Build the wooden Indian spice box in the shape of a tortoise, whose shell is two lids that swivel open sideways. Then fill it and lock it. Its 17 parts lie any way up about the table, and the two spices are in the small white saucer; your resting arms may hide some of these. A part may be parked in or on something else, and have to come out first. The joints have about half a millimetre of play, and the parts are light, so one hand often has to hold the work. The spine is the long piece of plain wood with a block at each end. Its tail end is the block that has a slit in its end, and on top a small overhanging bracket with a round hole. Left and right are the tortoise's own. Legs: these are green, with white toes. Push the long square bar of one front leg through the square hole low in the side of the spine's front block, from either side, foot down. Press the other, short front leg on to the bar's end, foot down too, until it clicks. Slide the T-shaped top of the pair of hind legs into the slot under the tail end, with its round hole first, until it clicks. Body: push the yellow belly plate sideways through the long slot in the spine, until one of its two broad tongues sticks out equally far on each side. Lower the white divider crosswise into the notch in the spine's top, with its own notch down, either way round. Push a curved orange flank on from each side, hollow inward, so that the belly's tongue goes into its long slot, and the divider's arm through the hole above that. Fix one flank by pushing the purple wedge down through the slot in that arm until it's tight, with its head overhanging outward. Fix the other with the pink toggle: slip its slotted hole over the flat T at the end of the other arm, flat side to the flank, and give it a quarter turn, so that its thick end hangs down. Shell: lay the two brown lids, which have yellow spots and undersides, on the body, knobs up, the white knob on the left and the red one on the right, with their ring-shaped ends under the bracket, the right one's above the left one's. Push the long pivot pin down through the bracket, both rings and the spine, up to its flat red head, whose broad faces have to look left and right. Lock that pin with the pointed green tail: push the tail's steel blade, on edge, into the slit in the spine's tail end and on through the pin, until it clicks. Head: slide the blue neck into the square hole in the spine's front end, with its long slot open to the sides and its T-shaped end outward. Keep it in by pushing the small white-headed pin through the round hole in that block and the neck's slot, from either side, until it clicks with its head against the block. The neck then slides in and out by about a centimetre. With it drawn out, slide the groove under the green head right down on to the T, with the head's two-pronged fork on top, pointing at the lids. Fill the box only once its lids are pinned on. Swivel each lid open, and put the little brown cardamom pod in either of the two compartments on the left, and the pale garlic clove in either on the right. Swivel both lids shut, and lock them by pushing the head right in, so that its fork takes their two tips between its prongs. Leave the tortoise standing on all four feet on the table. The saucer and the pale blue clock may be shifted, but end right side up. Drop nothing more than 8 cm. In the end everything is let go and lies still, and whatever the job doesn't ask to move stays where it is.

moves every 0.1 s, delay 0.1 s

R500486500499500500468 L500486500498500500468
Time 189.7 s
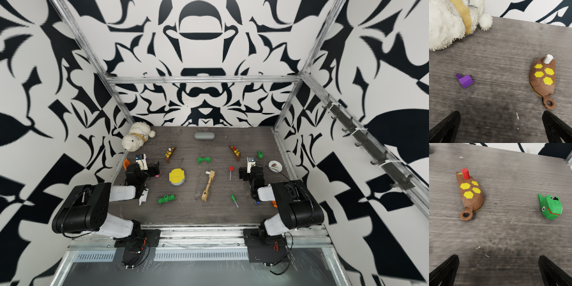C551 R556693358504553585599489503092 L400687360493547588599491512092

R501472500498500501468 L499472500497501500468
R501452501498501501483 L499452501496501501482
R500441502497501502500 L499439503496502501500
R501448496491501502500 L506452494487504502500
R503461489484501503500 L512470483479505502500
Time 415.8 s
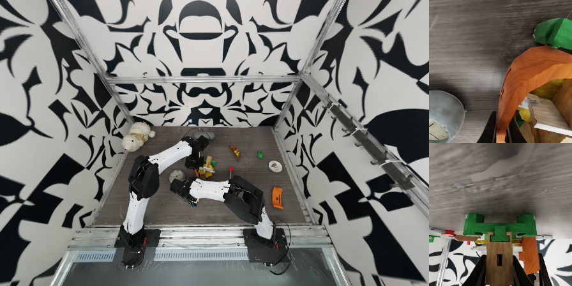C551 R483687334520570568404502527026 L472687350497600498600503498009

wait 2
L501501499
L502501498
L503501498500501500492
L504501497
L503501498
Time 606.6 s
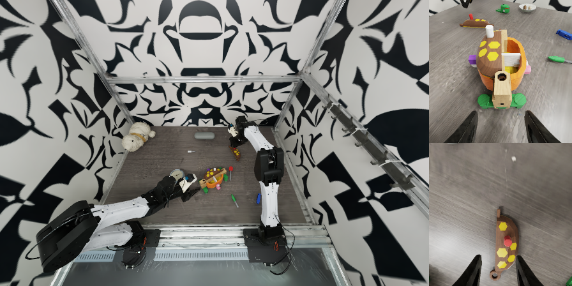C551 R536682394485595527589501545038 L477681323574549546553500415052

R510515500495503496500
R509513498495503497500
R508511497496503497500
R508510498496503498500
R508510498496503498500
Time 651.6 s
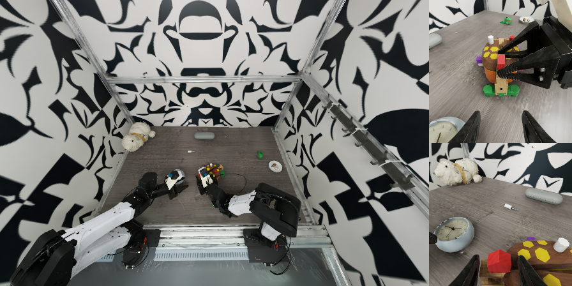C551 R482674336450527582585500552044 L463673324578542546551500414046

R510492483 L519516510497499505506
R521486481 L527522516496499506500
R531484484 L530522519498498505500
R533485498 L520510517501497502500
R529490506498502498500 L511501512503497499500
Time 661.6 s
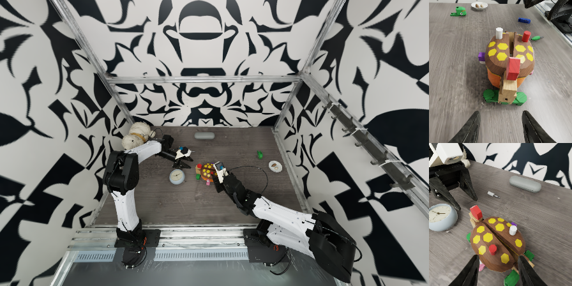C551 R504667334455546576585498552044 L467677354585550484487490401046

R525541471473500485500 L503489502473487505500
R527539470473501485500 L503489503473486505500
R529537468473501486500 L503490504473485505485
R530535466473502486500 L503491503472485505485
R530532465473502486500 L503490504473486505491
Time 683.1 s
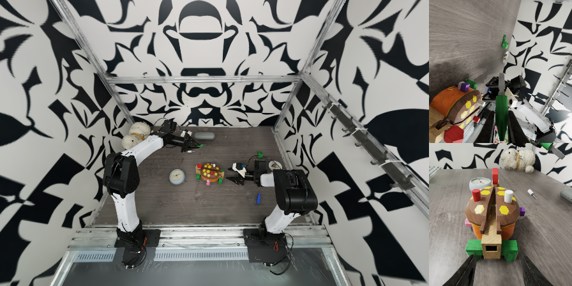C551 R520684342407528524523496597052 L479657373592539505537409520013

R498503493496499501500 L495488506536509496490
R499501496 L495488505536509496490
L495488504536508496490
L496488504536508497490
L496487504536508497490
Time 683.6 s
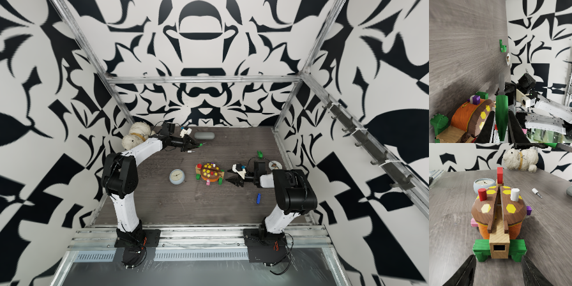C551 R519685340406527521522500597052 L477659375593536510537408484013

L496486504537508497490
L495486503537508497490
L494487502537508498490
L495486502537508498490
L496485502530506498490
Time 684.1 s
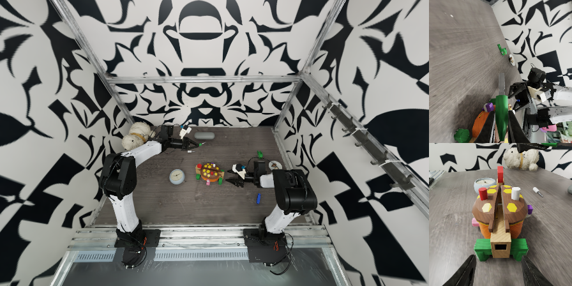C551 R519685339406527521522501597052 L476660375594532514535419453013

L497484501522505497490
R500499502 L498484501516504497490
R501499502 L498485500512503497490
L498486500510502498490
L497486500509502498490
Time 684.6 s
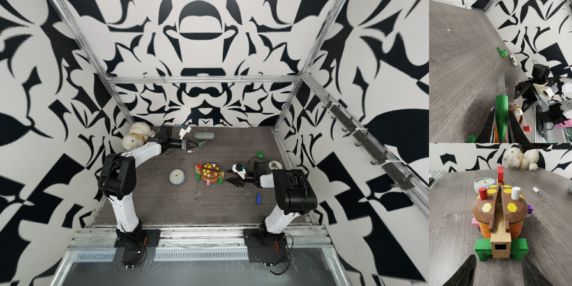C551 R519685339406527521522501597052 L476659376594530515533425442013

L498488499508502498490
L498492499505501498490
L500497499
hold
hold
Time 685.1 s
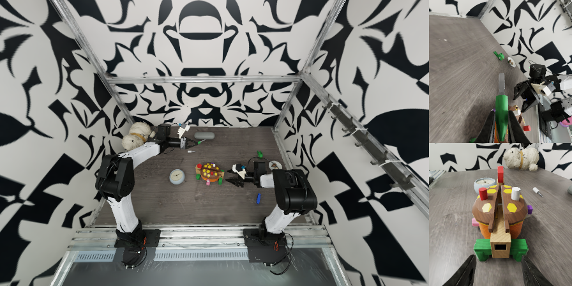C551 R519685339406527521522501598052 L475655376595527515530430436013

L500502500
L500502500
L500502500
L500502500
L500502500
L500502500
L500502500
L499503500507501501490
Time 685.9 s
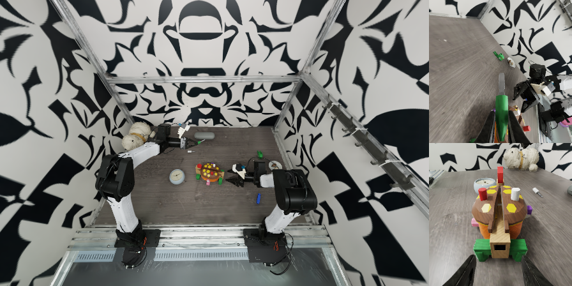C551 R519685339406527521522500598052 L475655376595527515530429436013

L498504500515502501490
L497503500522504502490
L496499502527504502490
L495495503531504502490
L495495502532505501490
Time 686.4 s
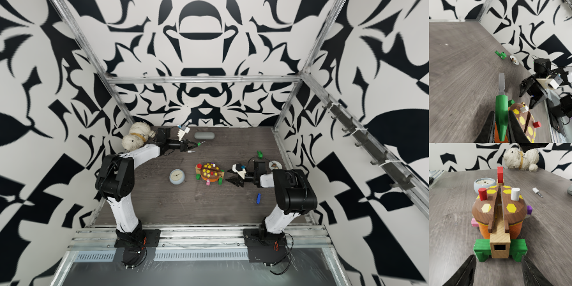C551 R519685339406527521522500598052 L474659375595526517529442424013

L495493502533505502490
L496491502534505502490
L496491500534505502490
L496492499533504502490
L495492499533504502490
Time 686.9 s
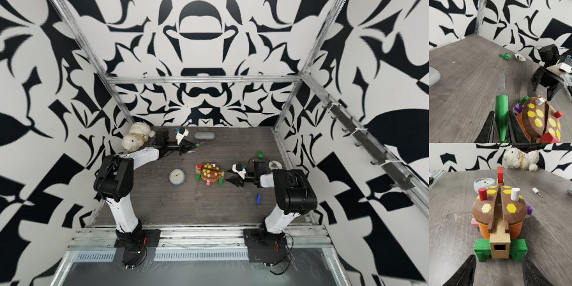C551 R519685339406527521522500598052 L473660375596523519526468409013

L495491500533504502490
L495491500533504502490
L495491499533504503490
L495491498533504503490
L495491498533503503490
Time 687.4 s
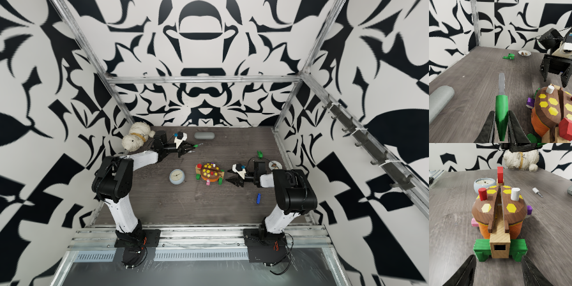C551 R519685339406527521522500598052 L471660373596518522522504402013

L495492497533503503490
L496492497533503503490
L496492497533503503490
L495491497533502504490
L495492497533502504490
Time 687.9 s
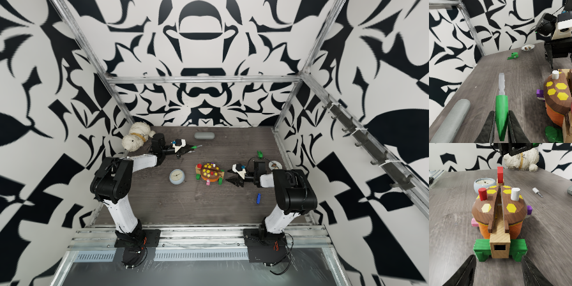C551 R519685339406527521522500598052 L469660371596514524517537409013

L494491496533502504490
L495492496532502504490
L495493495531501504490
L495493495531501504490
L494493495532501504490
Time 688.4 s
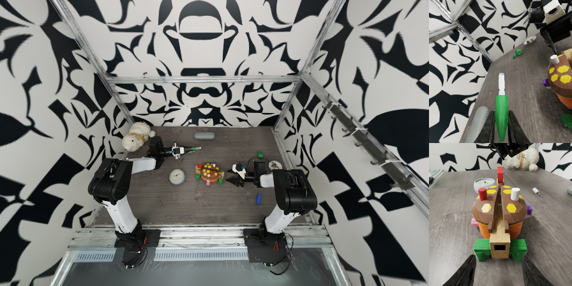C551 R519685339406527521522500598052 L467659369596510525513566426013

L494493496532500504490
L494493495532500504490
L495492494531500504490
L495492494531500505490
L494492494531500505490
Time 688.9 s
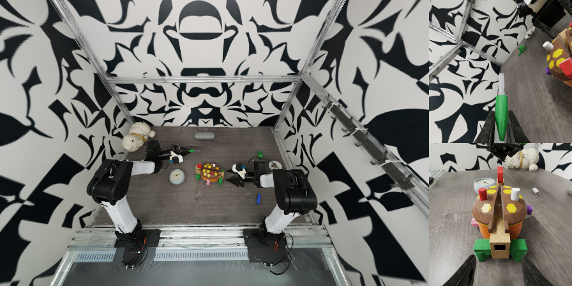C551 R519685339406527521522500598052 L466659366596505526508588453013

L494493494530499505490
L496495497523499503490
L496495497521499503490
L496495496522499503490
L496497497518498503490
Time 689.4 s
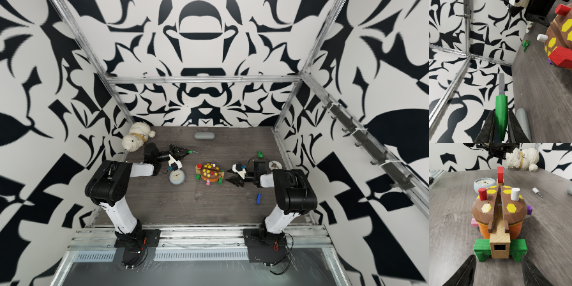C551 R519685339406527521522500598052 L464658363596502527504598480013

L496497497518498503490
L496495497519498503490
L496496499515498503490
L497497501510498502490
L498497502505498501490
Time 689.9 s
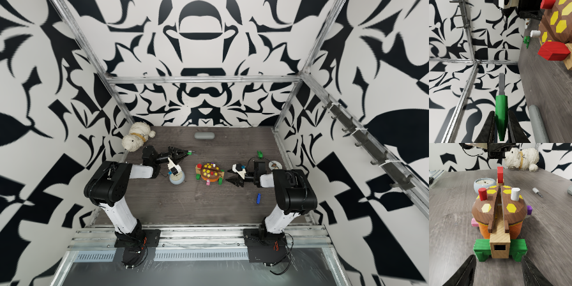C551 R519685339406527521522500598052 L463657361596500527501600498013

L498498503503498500490
L498499503
L498500503
L499501503
L499501502
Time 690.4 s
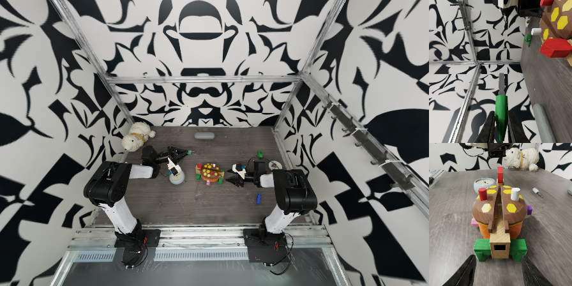C551 R519685339406527521522500598052 L463656361596499527501600501013

L500502501
L500502501
hold
hold
hold
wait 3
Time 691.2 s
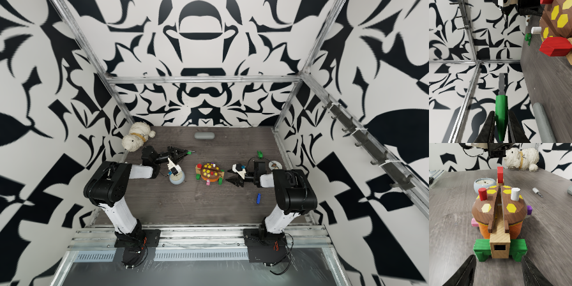C551 R519685339406527521522500598052 L463657361596499528501600501013

hold
R496501501
R493502502501500501500
R491503503
R489506502
R489510501
R489511501497502500500
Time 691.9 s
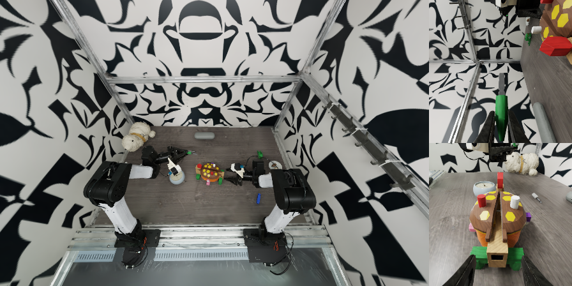C551 R516683341406525521521497598052 L463657361596499528501600501013

R490511501497502500500
R490511501497502500500
R490511502497502500500
R490511501497502500500
R494509500497502500500
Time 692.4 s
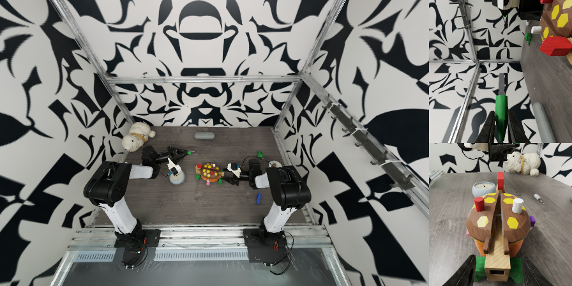C551 R512685342405525521521497598052 L463657361596499528501600501013

R497508500497502500500
R500508499497502499500
R500509498497502499500
R500509497497501499500
R500509497497501499500
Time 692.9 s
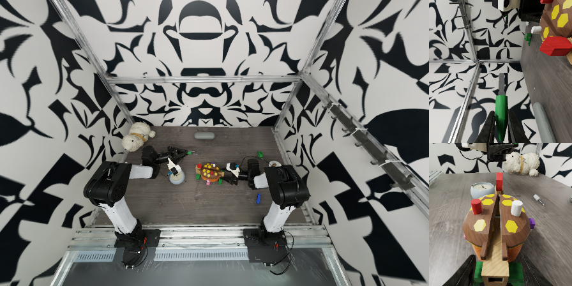C551 R511685342406525522522497598052 L463657361596499528501600501013

R500508497497501499500
R500506498
R500503499499500500460
R500501500500500500460
R500500500500500500467
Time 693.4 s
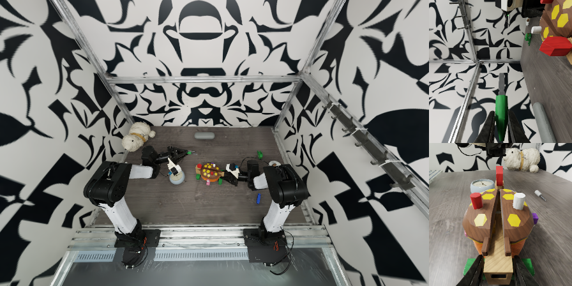C551 R511687342406526522522499597025 L463657361596499528501600501013

R500500500500500500475
R500500500500500500475
R500500500500500500475
R500493500
R500485500
R505476508
R510467516500501500490
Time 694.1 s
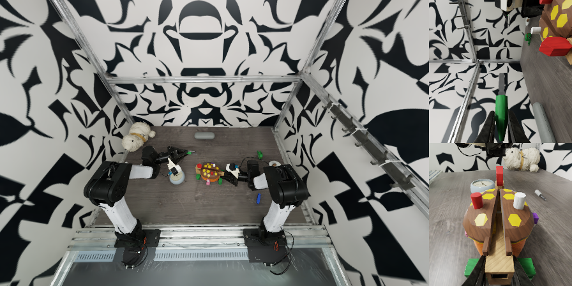C551 R511687341406527522523501597026 L463657361596499528501600501013

R512458520 L497509501
R513451521505500502490 L495516503
R508455514508497503490 L495516502
R502458508509495504490 L493517502
R500463504509494504490 L493513501
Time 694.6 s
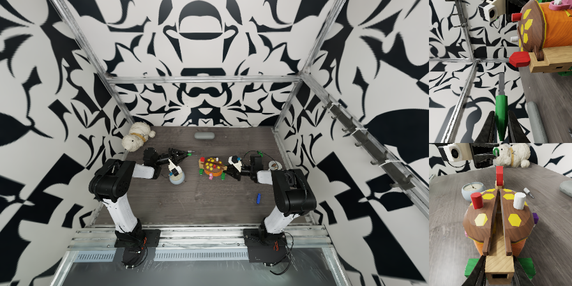C551 R516681347409532525528507596026 L462662362596500529500600499013

R499462504510494505490 L493515501
R500459506512495505490 L494514500
R499458507514495506490 L495507499
R499460506514495506490 L499503498
R498462506514495506490 L502502498
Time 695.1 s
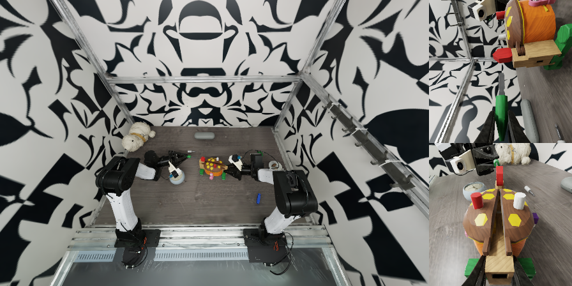C551 R516680347409534523528510595026 L461668362596500529500600500013

R498463506514494506490 L505504497
R498462506514494506490 L506506497
R498462506514494506490 L507505497
R497465504513495506490 L507504498
R496475499509494506490 L504502499
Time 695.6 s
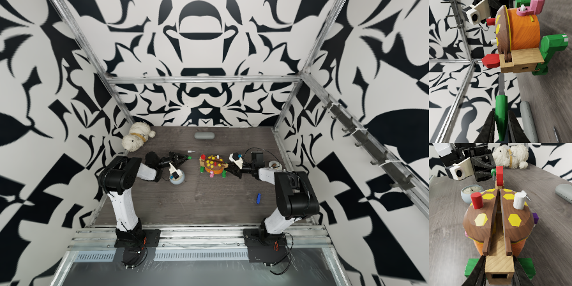C551 R517674350409531526528503596026 L462670361596500528500600500013

R495487495504494505490
R496495496501496503490
R498498498
hold
hold
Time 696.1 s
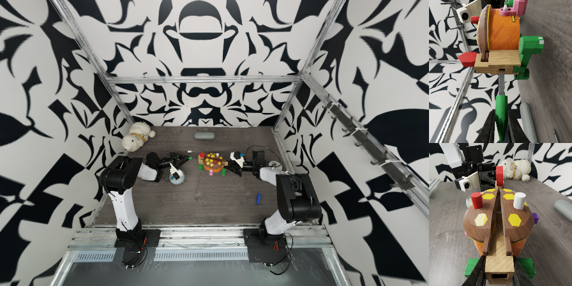C551 R516670349406527523524500597026 L463670361596499528501600501013

hold
hold
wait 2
L502500500
L503500500499499501490
L504500501
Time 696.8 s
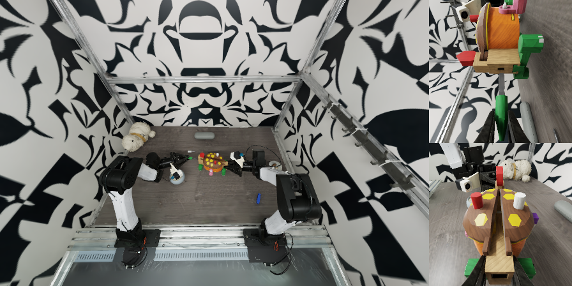C551 R516670349406526523523500597026 L463670361596499529501600501013

L504500501498498501490
L502498502
L500497501
L499496501
L499495501
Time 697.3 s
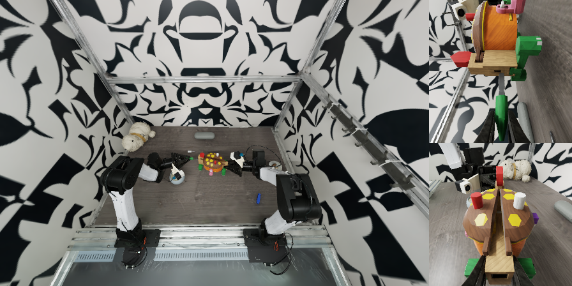C551 R516670349406526523523500597026 L464672361595501530500600498013

L499495501
L499494501
L499493501
L500493500
L500495500
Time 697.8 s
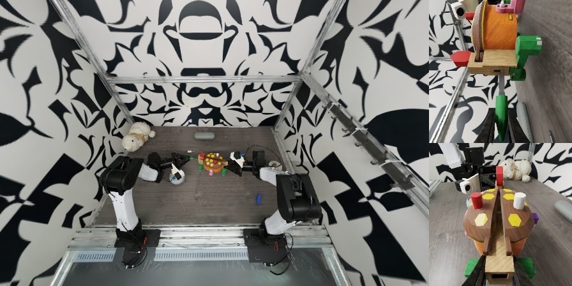C551 R516670349406526523523500597026 L464671362595501530500600498013

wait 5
L501499500
L502499500
L504499500
L505499499
L506499499
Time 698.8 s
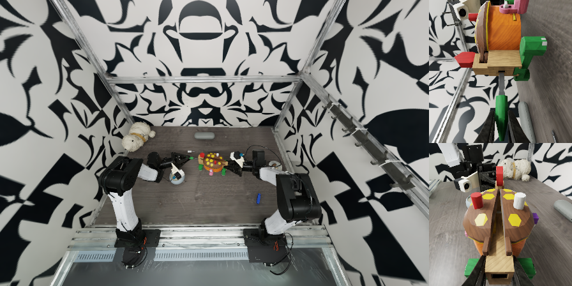C551 R516670349406527523524500597026 L464671361595501530500600498013

L505499499
L505499499
L503499500
L502499500
hold
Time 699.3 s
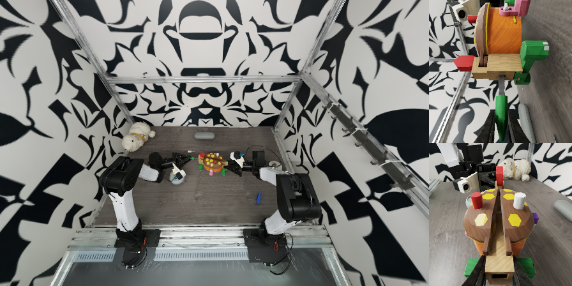C551 R516670349406527523524500597026 L466671361595501530500600498013

hold
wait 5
L505499499
L509499497
L512499496
L512499496
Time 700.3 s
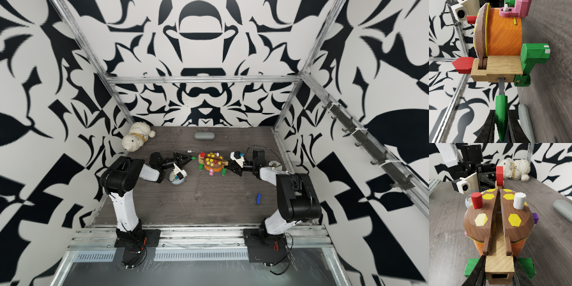C551 R516670349407527523524500597026 L468671361595501531499600498013

L511499496
L512499496
L510499496
R499500499 L512499494
R497501498 L514499493500503499490
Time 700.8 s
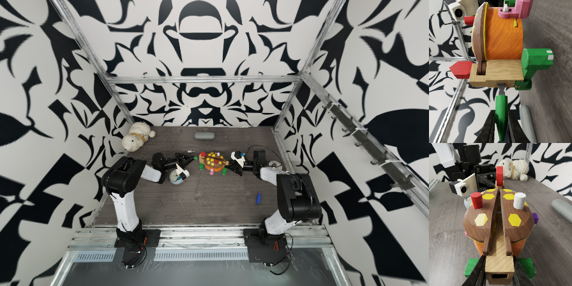C551 R517670350407527524525500597026 L470671361594501533499600499013

R497500498 L515499492500503499490
R497500498 L517499491500504499490
R496500497 L519499490500505499490
R496500497 L521498489500505499490
R496500497 L520498488500506499490
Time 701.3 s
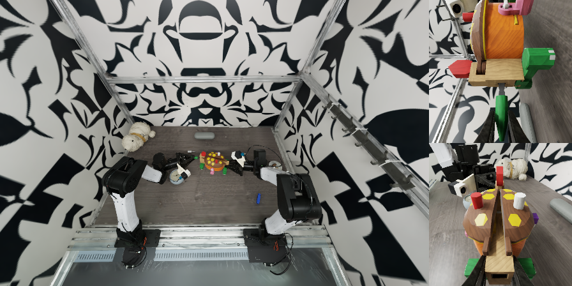C551 R518670350407527525526500597026 L471671362593501536499600499013

R495500496 L519498487500507499490
R495500496 L518498486501508499490
R494500496 L518498486501508499490
R494500496 L518498485501508499490
R494500496 L518498485501509499490
R494500496500497501490 L518498485501509499490
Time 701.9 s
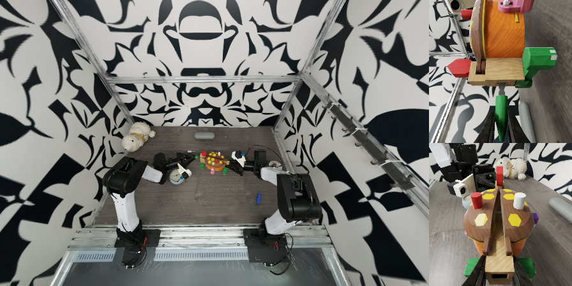C551 R518670351407527526527500596026 L471671363592501538499600498013

R494500496500497501490 L518497485501509499490
R494500495500497501490 L518497485501509499490
R494500495500497501490 L518497485501509499490
R494500496500497501490 L518497485501509499490
R494500495500497501490 L518497485501509499490
R494499495500497501490 L518497485501509499490
R494499495500497501490 L500500500500500500490
R494500495500497501490
R494500495500497501490
R495499496500497501490 L502500498
R496499496500497501490 L503499498
R496499496500497501490 L503499498
R496499496 L503499498
R496499496 L503498498
R497499496 L503498498
R497498496 L503498498
R497498496 L502498497501503499490
R497498496 L503497496501504499490
R497498496 L503497496501505499490
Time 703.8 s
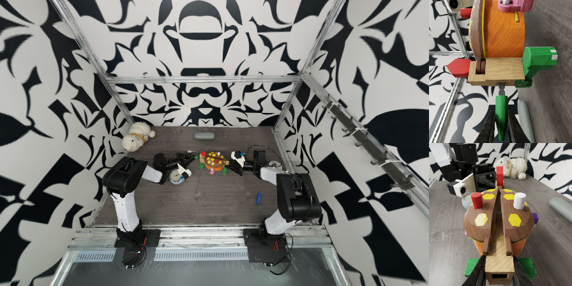C551 R517670351407528525526500596026 L471672363592502539499600498013

R497499496 L503497496501505499490
R499499497 L503497497501505499490
R500499497 L503497497501506499490
R500499497 L504496497501506499490
R500499498 L504496497502507499490
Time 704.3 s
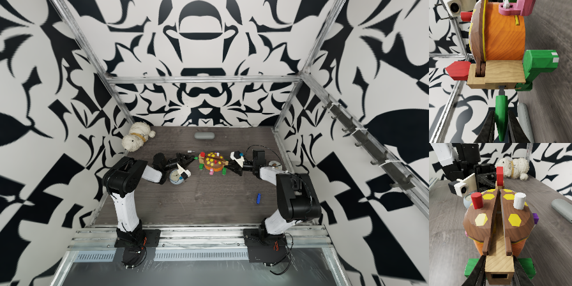C551 R516670350407528524525499597026 L471671362593502535499600498013

L504496497502507499490
L504496497502507498490
L505496496502508498490
L505497496501508498490
L505497495501509498490
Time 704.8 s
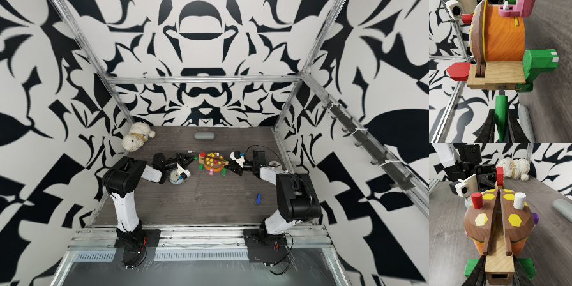C551 R516670350407527523524500597026 L471671362594501534499600498013

L506497495501509498490
L506497494501510498490
L506497494501509498490
L506498494501508498490
L506498495501508498490
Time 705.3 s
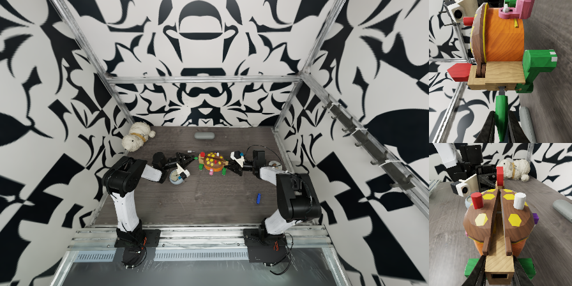C551 R516670350406527523524500597026 L471671361595501532499600499013

L506498495501508498490
L506498495501507498490
L505498494500506499490
L504498494500505499490
L504498494500505499490
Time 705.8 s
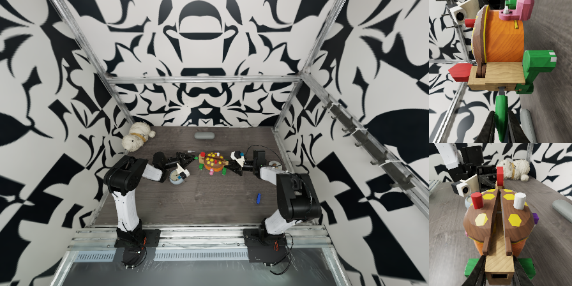C551 R517670350406526523524500597026 L471670362596500529500600499013

L504498495501504500490
L505499495501503500490
L505499495501503500490
L504499495
L504499495
L504499495
L505499496
L504499496
L504499496
L504499496
L506499495
L508499494501502501490
